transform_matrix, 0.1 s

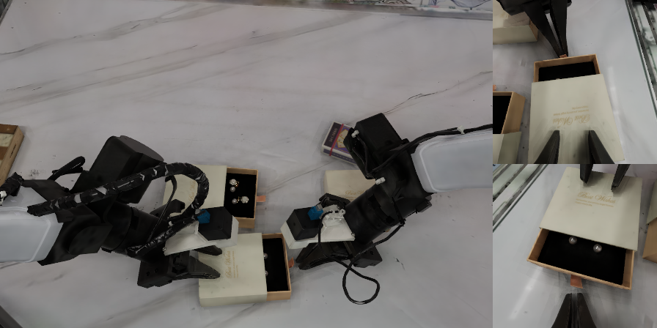R 188 -57 18, -31 64 -70, 91 41 -2, 8. L 161 76 50, 4 -73 -68, -100 -3 -3, 30. Camera -111 9 707, 55 4 -83, 8 -100 1
right matrix: -0.275 0.910 -0.309 0.188 0.647 0.413 0.641 -0.057 0.711 -0.023 -0.702 0.018; gripper: 0.008
left matrix: 0.003 -0.999 0.042 0.161 -0.680 -0.032 -0.732 0.076 0.733 -0.026 -0.680 0.050; gripper: 0.030

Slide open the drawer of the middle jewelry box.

right matrix: -0.277 0.910 -0.309 0.188 0.647 0.414 0.641 -0.057 0.711 -0.023 -0.703 0.018; gripper: 0.007
left matrix: 0.013 -0.999 0.035 0.159 -0.689 -0.034 -0.724 0.078 0.725 -0.015 -0.688 0.050
